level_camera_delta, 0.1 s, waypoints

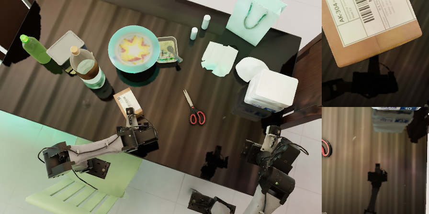R 360 936 65, 14 89 44, 96 0 -30, 92. L -121 1144 174, -6 88 46, 99 -1 15, 91. Camera 1249, 0 97 23, 100 0 0

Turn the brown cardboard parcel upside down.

L513492505505499490501
